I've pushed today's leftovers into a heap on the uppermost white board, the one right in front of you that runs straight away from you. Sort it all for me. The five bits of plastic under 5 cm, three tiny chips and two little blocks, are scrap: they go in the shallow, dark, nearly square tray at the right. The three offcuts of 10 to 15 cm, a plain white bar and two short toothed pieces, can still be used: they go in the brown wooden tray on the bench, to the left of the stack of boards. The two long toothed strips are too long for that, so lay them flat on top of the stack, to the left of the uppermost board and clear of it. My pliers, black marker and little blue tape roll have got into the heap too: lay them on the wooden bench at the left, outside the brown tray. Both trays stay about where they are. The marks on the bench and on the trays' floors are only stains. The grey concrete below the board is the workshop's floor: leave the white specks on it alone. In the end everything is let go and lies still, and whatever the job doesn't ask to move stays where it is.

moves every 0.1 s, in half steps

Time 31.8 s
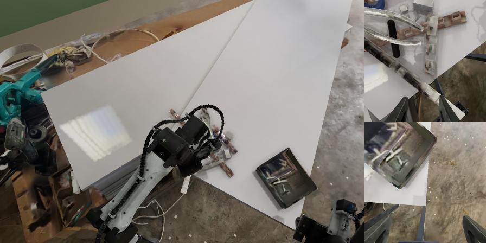C560 R595666258520587545590502457094 L510672308527595514537503407040

L545500522509498501500
L547500517509500501500
L542504514507500502500
L527500521508496500500
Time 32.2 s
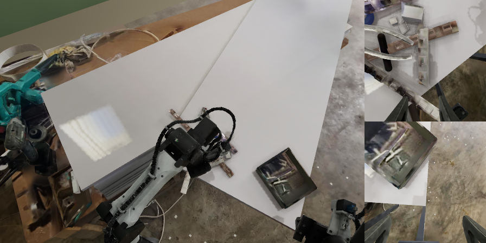C560 R595666258520587545590502457094 L516673306526596512533503406040

L522498524510494499500
L523496526511492496500
L528494529511494496500
L530496528511494496500
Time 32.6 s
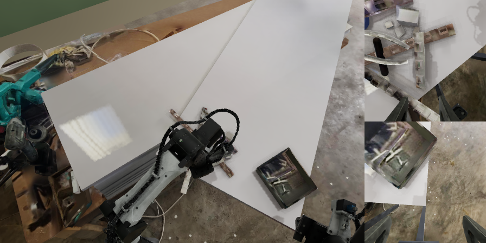C560 R595666258520587545590502457094 L519674306526596511532502405040

L529496531513492494500
L528498529513492494500
L524496530513492494500
L523496533513492494500
